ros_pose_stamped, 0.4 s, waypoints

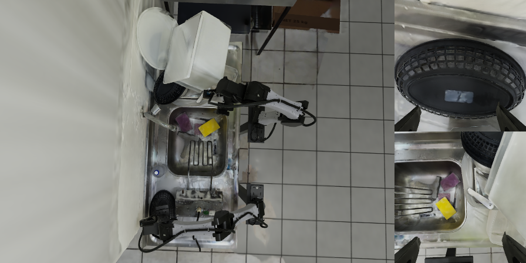R 267 -280 442, 49 -2 -87, -3 -100 1, 92. L 517 298 205, 21 3 -98, 17 -99 1, 86. Camera 345 -62 1480, 0 -8 -100, -100 -4 0
right_pose: {position: {x: 0.2671, y: -0.2802, z: 0.4423}, orientation: {x: 0.967, y: -0.016, z: 0.254, w: 0.007}}
right_gripper: {position: 0.0918}
left_pose: {position: {x: 0.5168, y: 0.2980, z: 0.2046}, orientation: {x: -0.991, y: -0.083, z: -0.105, w: 0.006}}
left_gripper: {position: 0.0855}

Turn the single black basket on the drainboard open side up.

left_pose: {position: {x: 0.5144, y: 0.2591, z: 0.2150}, orientation: {x: -0.985, y: 0.019, z: -0.099, w: 0.144}}
left_gripper: {position: 0.0857}
